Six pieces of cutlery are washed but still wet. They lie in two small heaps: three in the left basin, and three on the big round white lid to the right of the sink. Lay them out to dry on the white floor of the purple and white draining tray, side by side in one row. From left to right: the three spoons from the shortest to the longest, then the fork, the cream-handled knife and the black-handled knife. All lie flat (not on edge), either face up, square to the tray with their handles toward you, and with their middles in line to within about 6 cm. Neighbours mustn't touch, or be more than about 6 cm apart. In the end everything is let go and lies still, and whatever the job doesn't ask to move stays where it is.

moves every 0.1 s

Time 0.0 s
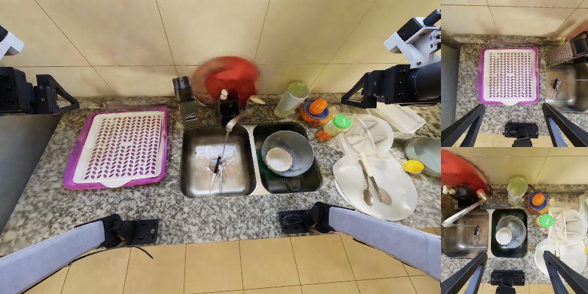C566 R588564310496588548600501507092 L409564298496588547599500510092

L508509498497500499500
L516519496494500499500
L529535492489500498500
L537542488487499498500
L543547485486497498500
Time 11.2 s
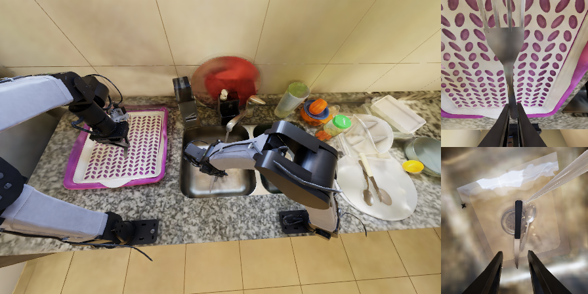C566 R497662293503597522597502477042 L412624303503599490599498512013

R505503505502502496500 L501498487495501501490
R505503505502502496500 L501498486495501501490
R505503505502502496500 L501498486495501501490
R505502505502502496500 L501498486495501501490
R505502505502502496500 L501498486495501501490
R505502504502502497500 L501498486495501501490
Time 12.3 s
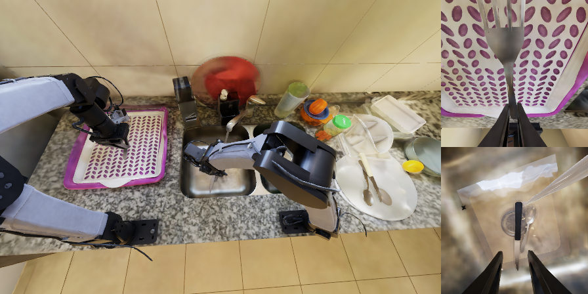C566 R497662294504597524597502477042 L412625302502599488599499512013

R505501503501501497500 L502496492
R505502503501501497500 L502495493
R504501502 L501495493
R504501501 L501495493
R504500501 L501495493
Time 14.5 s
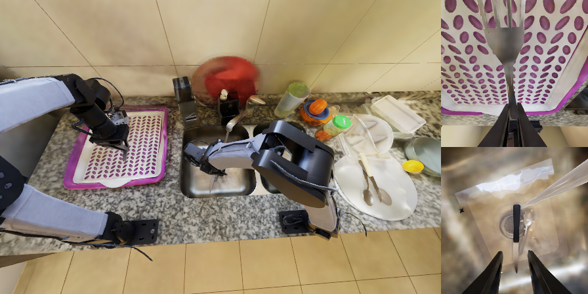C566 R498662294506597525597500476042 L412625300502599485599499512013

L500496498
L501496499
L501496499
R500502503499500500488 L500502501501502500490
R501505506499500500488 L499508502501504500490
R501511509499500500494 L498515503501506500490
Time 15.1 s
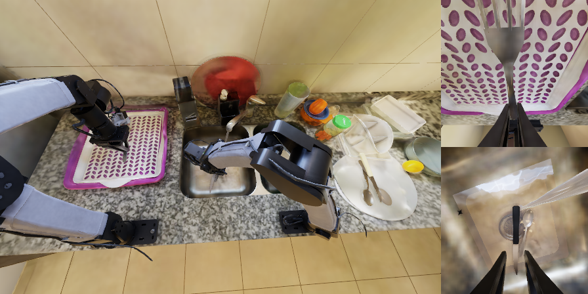C566 R499663295507597524597500475031 L412625299503599484599499511013

R501516509 L498521507502506501490
R498520507 L498524509503505501490
R494521505500497502500 L498526510503503501490
R490518505501497504500 L498524509503502500490
R488515505502497505500 L499521510503502500490
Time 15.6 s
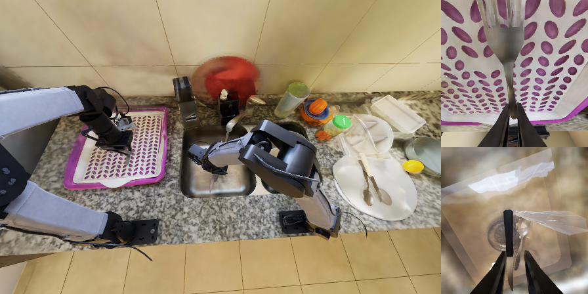C566 R502671296511597522596495473031 L412632298502599484600499506013

R488510506502497506500 L499517510503501500490
R488508505502498505500 L499515509
R490505504501498505500 L499512508
R491504503501498504500 L500509507
R491501503501498504500 L500508506
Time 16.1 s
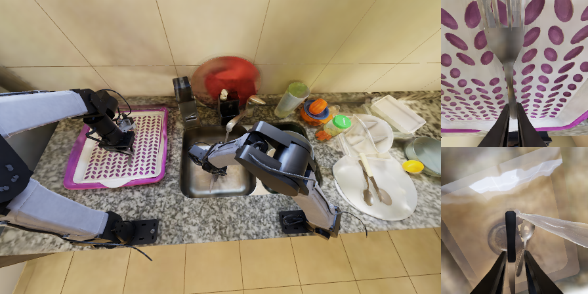C566 R501674297510597523596496473031 L411635299501599485600500506013

R491501503501498504500 L500507505
R491501503501498504500 L500507505
R491501503501498504500 L500507505
R491501503501498504500 L500507505
R491501503501498504500 L500507505
R491501503501498504500 L500507505
R493501502500498503500 L500506504
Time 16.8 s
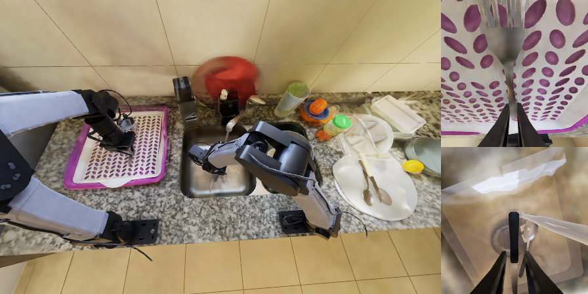C566 R500674298509597524596498474031 L411636300501599485600500506013

R495501501 L500503503
R497501499 L500501502
R497500499
R497500499
R497500499
R498500499
R498500499
R498500499
R498500498
R498500498
R498500498
R498502498499499501495
R498503498499499501495
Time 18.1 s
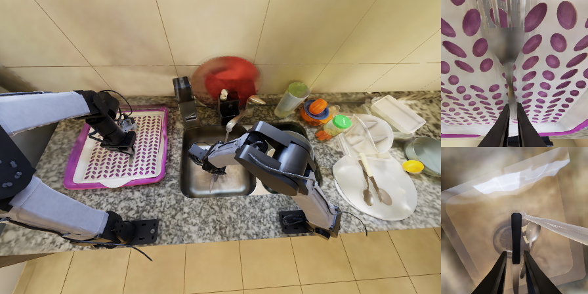C566 R499674298507597524597499475028 L411637300501599486600500505013

R498506498
R499509498
R499510498
R498510498
R497509499
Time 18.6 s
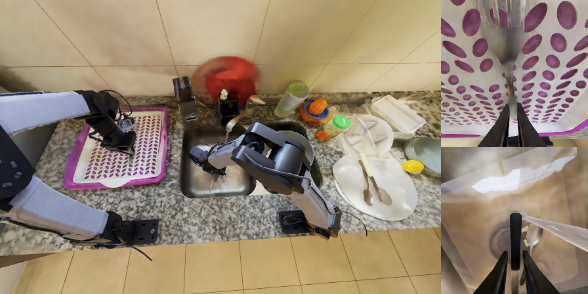C566 R500677298508597524597498475026 L411637300501599486600500505013

R497508499
R497505499
R497503499
R498503498
R498503498
R498503499
R498503498
R498503499
R498503498
R498503499
R498503499
R498503498
R498503498
R498503498
R498504498
R498506498
R498507499
R498509499
R498509498
R499509498
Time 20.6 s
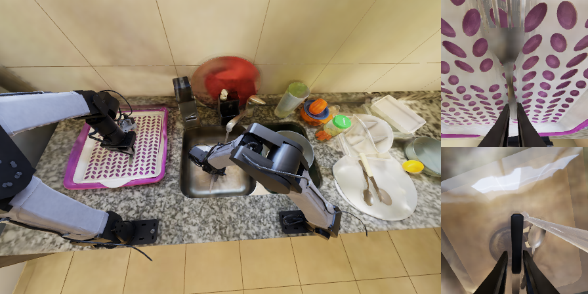C566 R499678298507597524597499475026 L411637300501599486600500505013

R499508498
R499508498
R499509498
R500508497
R500508497
R500508497
R500508497
R500508497
R500508497
R500508497
R500508497
R500507497
R500505497
R500505497
R500505497
R500505497499500500474 L500500500500500500514
R500505497499500501474 L500500500500500500513
R503505496498500499484 L500500500500500500511
R504505495498500499484
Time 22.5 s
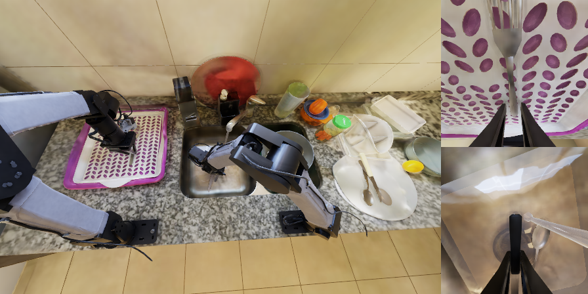C566 R498678299506597525597501475016 L411637300501599486600500505024

R504505495498500499484
R504505495
R504493495 L500488500
R504482495 L500477500
R497462498494502505490 L508458498504504497500
R489442500490504511490 L517443492508508494500
R474426495483507521490 L532434485517516487500
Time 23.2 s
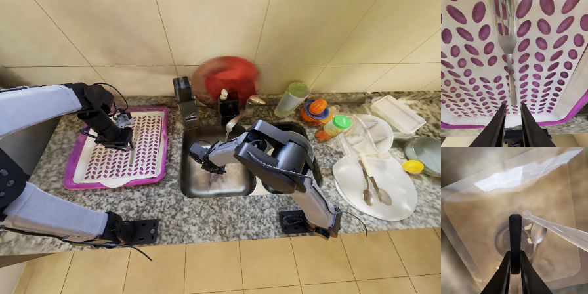C566 R497673299502598519596504473016 L412627302502600492600498501024

R459417491478509530490 L545432482524523482500
R450418474474510535490 L553442478527528479510
R450422457471510535490 L557455474526530478510
R457424442470508533490 L557464475527531479514
R463422435470507532490 L556465479531531480509
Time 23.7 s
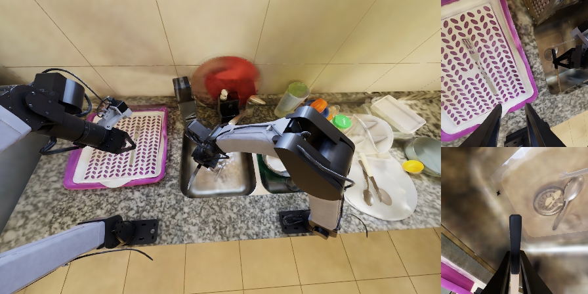C566 R481649293465593495585530457016 L428607294524595522593484467040

R473419431472505531490 L554464484535531481514
R477414433474504532490 L552461489539530482510
R484402444477502533490 L551458494543530483514
R490393454479501535490 L551454495546529484510
R500386469481498535490 L550449496549528485515
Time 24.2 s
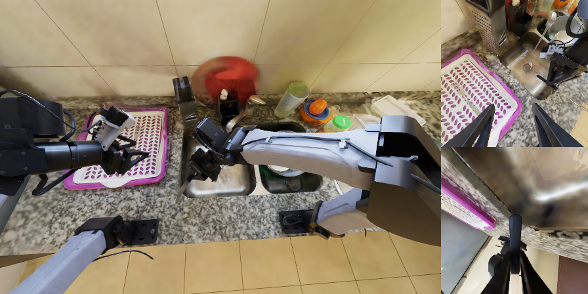C566 R477624274439575477572541444016 L443597288548575545576490436060

R509385478483496534490 L549445496552527486510
R516388493484493532490 L547441496554525487509
R521393500484491529490 L545438495556522487500
R519396506484488526490 L544433496558518486500
R515393508486486526490 L542427496559514484500
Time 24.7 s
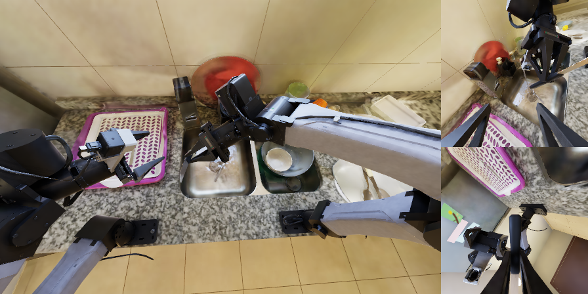C566 R481585279416542465554555436016 L462581284574530561552531421074

R509404505488485523490 L543429505554509483500
R504424502488485518490 L542433515548503482500
R501452497487486511490 L534443523534498484500
R501466494488489507490 L525452527523494485500
R504475489492491505490 L509457518518493487500
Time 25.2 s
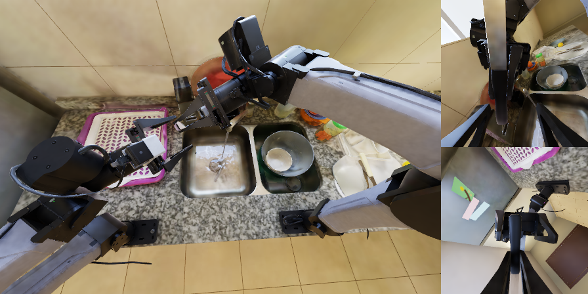C566 R479564287414524455550559436016 L480572289582503557547553429074

R506478487494493505490 L500459508515494488500
R506494490494497500490 L496481502506496493500
R504510494492499495490 L497507501497497498500
R504510494492500495490 L498510500496498499500
R505508494493499496490 L498509499496499499500
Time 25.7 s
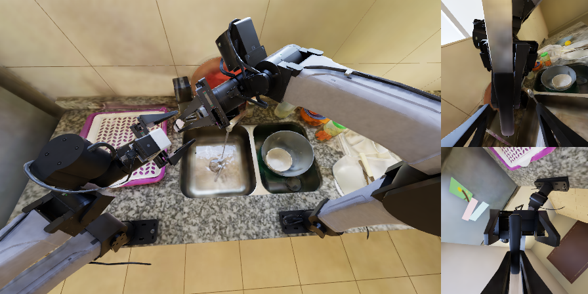C566 R478565287415523452552555434016 L481573293580501561551553432074

R506502493495499497490 L498505498498499498500
R506498493496499498490 L498500498499499497500
R505497493496499499490 L498499498500499497500
R505495494 L499498498500499496500
R505495494 L499498498500499496500
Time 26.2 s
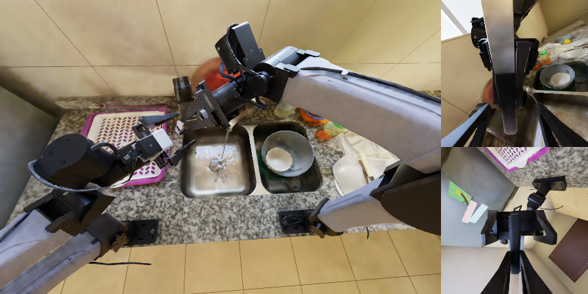C566 R479566287416524452553552433016 L481574293579503561550552431074

R505495494 L499498497500500496500
R505495494 L498496498501500496500
R505495494 L498496498501500496500
R505495494 L499495497501500496500
R505495494 L499495497501500496500
R504495493 L499495497501500496500
R504494494 L498495497501500496500
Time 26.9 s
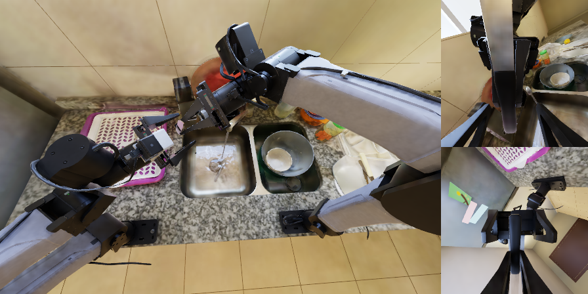C566 R479567287416524452553551433016 L481575293579504561551552431074

R503494494 L498495497501500496500
R503494494 L498495497501500496500
R503494494 L499495497501500496500
R503494494 L499495497501500497460
R503494494 L499494497502500497460
R503493494 L499493497502500497460
R503493494 L499493498502500497465
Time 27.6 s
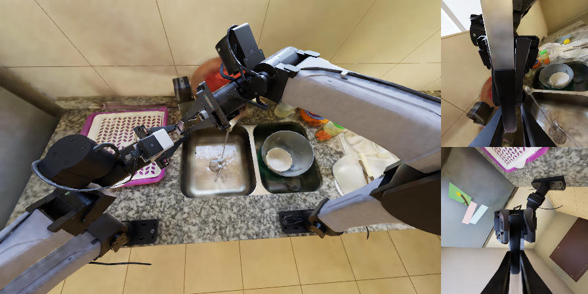C566 R479567287416525452553551432016 L481575293579504561551551431026

R503493494 L499493498502500497475
R503492495 L499493497502500497484
R503492495 L499493497502500497484
R502492495 L499493497502500497484
R502492495 L499493496502501497490
R503492495 L499493496502501497490
R503492495 L499493497502501497490
R502492495 L499493497502500497490
R502492495 L500493496502501497490
R503492495 L500493496502501497490
R503492495 L499493497502500497490
R502492495 L499493497502500497490
R502492495 L499493497502500497490
R503492495 L499493497502501497490
R503492495 L500493496502501497490
R502492495 L499493497502501497490
R502492495 L499493497503500497490
R503492495501499502526 L499493497503500497490
R503492495501499502526 L499493497503500497490
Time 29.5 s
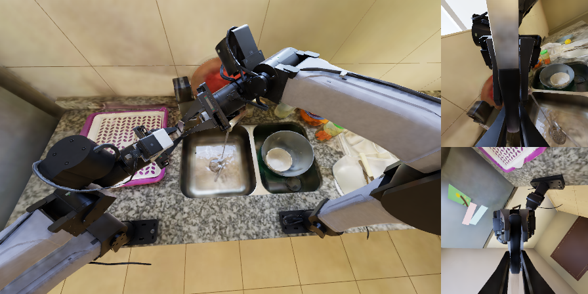C566 R479567286416525452554549431020 L480576293579504562552550431017

R502492496501499502521 L499493497503500498490
R502492496 L500490498503501498490
R503492496 L500491498503501498490
R503492495 L500492499503501498490
R513493502502499502500 L494492494503500498490
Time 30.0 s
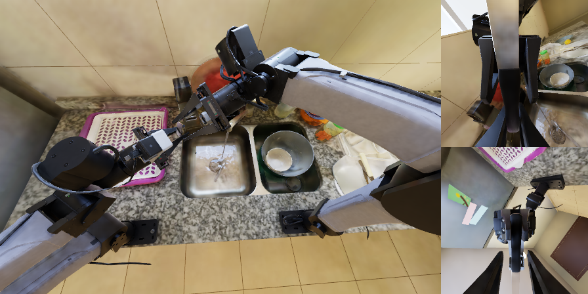C566 R479567286416525452554549431041 L480576293579503562552550431017

R523493509503499502500 L488492489503500498490
R542500514509500500500 L478497482497500499490
R555505514516500498500 L471506480490500500490
R567518509522500494500 L467520481478499502490
R575526503527499490500 L469532481469499503490
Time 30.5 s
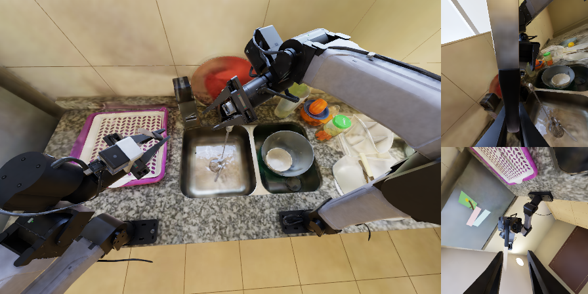C566 R494570295414531459551555434041 L470572288576500565557549434017

R581528497531498487500 L473536484462498504490
R585527491533497485500 L477531485460497503490
R585527489534495484500 L480527486460496502490
R584528489534493483500 L481528487460495501490
R584529489533492481500 L481530490459493502490
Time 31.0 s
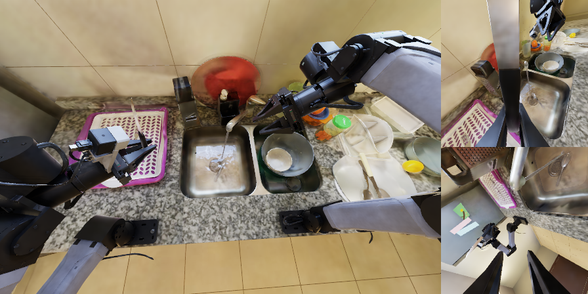C566 R527580299419556481558567453041 L459581285568530567563521426017

R584528489531491480500 L482529491460491502490
R584526488530490479500 L483525493463490502490
R584525486529489478500 L482523495465487503490
R584524484527487478500 L479523498466484505490
R583522483525486477500 L478522500467482506490
